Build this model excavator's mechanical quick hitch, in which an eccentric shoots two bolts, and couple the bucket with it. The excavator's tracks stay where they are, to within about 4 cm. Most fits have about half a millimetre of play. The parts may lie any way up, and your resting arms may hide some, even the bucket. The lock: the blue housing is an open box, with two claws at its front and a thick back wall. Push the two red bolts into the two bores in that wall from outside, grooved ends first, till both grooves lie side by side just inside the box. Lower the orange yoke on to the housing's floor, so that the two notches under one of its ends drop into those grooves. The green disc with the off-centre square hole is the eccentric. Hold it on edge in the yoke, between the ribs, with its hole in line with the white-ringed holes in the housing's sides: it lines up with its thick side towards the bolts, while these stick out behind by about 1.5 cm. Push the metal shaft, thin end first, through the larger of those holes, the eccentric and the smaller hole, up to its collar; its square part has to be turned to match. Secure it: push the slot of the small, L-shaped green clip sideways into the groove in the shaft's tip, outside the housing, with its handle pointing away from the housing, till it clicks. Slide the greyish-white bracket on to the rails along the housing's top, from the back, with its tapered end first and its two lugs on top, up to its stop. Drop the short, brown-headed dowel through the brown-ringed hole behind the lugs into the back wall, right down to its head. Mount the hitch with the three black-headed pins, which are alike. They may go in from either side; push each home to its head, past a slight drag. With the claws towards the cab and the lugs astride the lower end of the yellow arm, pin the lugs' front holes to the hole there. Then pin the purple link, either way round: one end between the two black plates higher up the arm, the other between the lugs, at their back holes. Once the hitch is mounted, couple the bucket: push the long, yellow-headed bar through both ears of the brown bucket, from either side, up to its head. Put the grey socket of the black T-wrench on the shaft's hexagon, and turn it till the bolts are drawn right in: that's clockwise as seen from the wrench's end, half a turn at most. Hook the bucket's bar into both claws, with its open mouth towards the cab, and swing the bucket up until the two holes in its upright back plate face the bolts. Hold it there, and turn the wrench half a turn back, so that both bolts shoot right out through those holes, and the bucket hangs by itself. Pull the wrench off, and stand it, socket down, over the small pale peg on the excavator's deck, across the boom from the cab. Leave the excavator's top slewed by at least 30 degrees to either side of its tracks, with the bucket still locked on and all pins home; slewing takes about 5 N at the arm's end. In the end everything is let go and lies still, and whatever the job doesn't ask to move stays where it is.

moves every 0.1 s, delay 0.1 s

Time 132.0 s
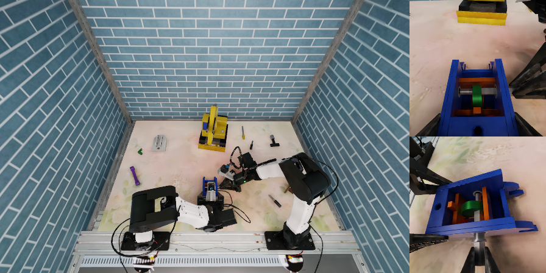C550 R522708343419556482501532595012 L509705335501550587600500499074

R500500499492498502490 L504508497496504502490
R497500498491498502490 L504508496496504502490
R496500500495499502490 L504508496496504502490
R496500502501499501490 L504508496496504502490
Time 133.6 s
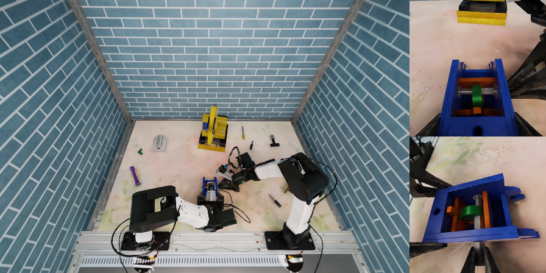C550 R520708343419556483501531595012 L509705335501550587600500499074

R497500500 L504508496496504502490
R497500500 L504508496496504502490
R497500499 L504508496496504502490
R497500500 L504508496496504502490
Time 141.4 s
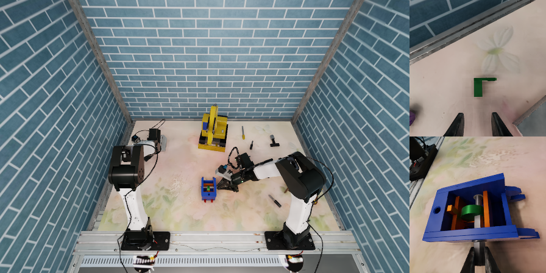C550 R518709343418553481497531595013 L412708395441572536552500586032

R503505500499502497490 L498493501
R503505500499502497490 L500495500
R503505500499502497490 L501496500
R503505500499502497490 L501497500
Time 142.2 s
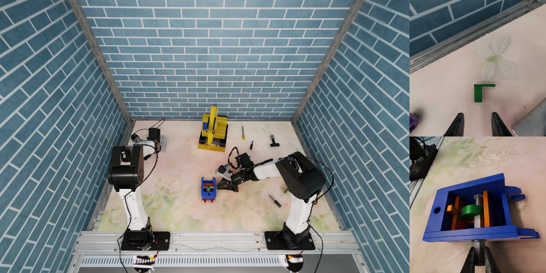C550 R518709343418553481497531595013 L411705395439570537552500586032

R503505500499502497490 L501502499
R503505500499502497490 L501502499
R503505500499502497490 L501502499
R503505500499502497490 L501502499
R503505500499502497490 L501502499
R503505500499502497490 L499506502
R503505500499502497490 L497509504501501499500
R503505500499502497490 L495514506
R503505500499502497490 L493519506
R503505500499501497490 L494523504
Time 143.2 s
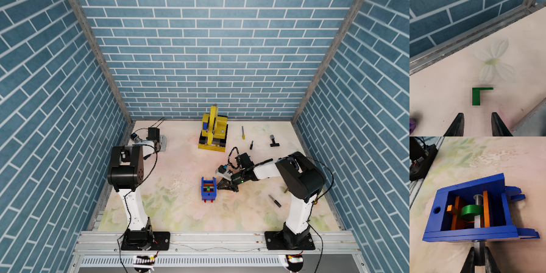C550 R518709343418553481497531595013 L410704397439569539552498585032

R503505500499501497490 L496525502
R503505500499502497490 L497526500496501499500
R503505500499502497490 L497526499496501499500
R503505500499502497490 L497526499496500499500
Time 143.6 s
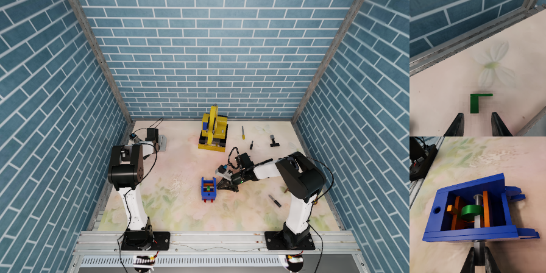C550 R518709343418553481497531595013 L408706398439568540552497585032

R503505500499502497490 L497526499496500499500
R503505500499502497490 L497525498496500499500
R503505500499502497490 L497522498496500499500
R503505499499502497490 L498519498497500499500
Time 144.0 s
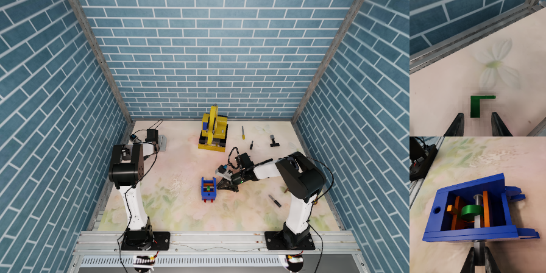C550 R518709343418553481497531595013 L407709398438568539552498586032

R503505500499502497490 L499519498497501499500
R503505500499502497490 L500518498497501499500
R503505500499502497490 L500519497496501499500
R503505500499502497490 L500519497496500499500
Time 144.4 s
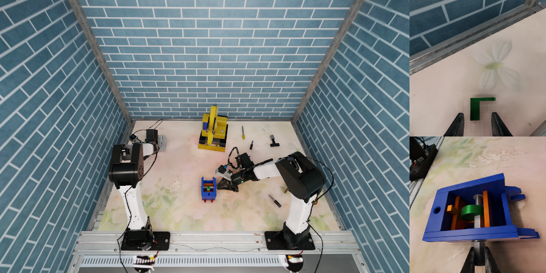C550 R518709343418553481497531595013 L407709399438568540552497585032

R503505500499502497490 L500517497496500499500
R503505500499502497490 L500510498
R503505500499502497490 L500502499
R503505500499502497490
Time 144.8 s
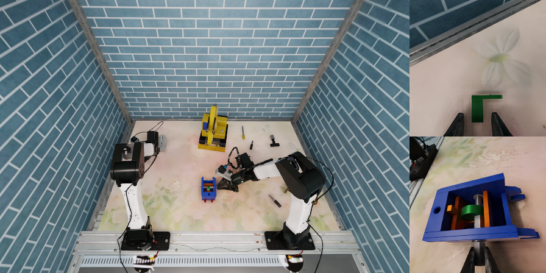C550 R518709343418553481497531595013 L407714398439570537552500585032

R503505500499502497490
R503505500499502497490
R503505500499502497490
R503505500499502497490
R503505500499502497490 L500499500501500500468
R503505500499502497490 L500499500501500500468
R503505500499502497490 L500499500500500500488
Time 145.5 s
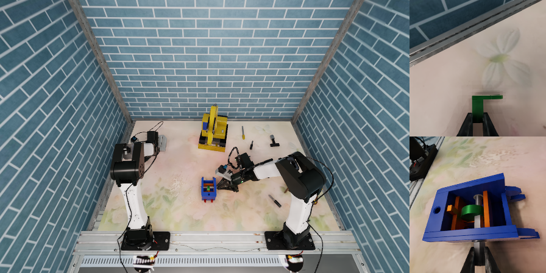C550 R518709343418553481497531595013 L407714398439570537552500585012

R503505500499502497490 L501499500500500499490
R503505500499502497490 L501499500500500500490
R503505500499502497490 L501499500500500500490
R503505500499502497490 L504491500499502500490
R503505500499502497490 L507483499499504500490
R503505500499502497490 L515475499500510501490
R503505500499502497490 L522468499502516502490
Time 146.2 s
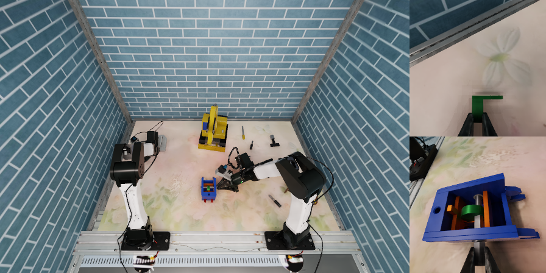C550 R518709343418553481497531595013 L407713397440571537553501585011

R503505500499502497490 L530469496503522503490
R503505500499502497490 L538473497503526504490
R503505500499502497490 L541479496503529504490
R503505500499502497490 L541481496503529504490
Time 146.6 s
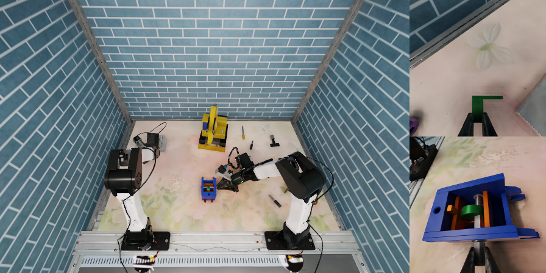C550 R518709343418553481497531595013 L415707392447571547568503573011

R503505500499502497490 L539481496504529504490
R503505500499502497490 L539480497505529504490
R503505500499502497490 L539481497506529504490
R503505500499502497490 L539482497506529504490
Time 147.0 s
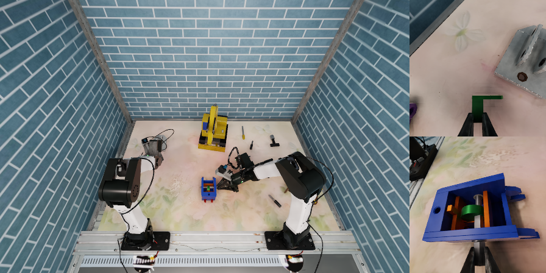C550 R518709343418553481497531595013 L425706386460571558585505552011

R503505500499502497490 L539483498505530504490
R503505500499502497490 L539484498505530504490
R503505500499502497490 L539485498505530503490
R503505500499502497490 L538486496505530503490
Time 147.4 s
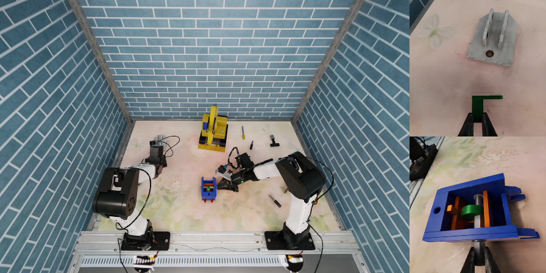C550 R518709343418553481497531595013 L434704382473570566595507530011

R503505500499502497490 L538487496506530503490
R503505500499502497490 L538488496506531503490
R503505500499502497490 L538489496506531503490
R503505500499502497490 L537489496506531503490
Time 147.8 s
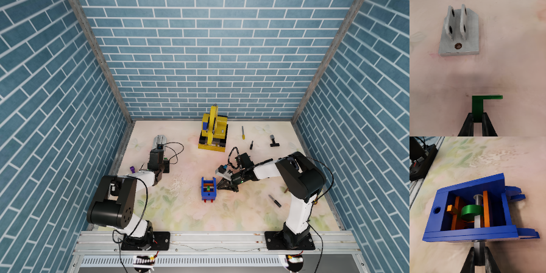C550 R518709343418553481497531595013 L444704377493570571600510500011

R503505500499502497490 L537489496506531503490
R503505500499502497490 L537489495506531502490
R503505500499502497490 L536490495506531502490
R503505500499502497490 L536491494506531502490
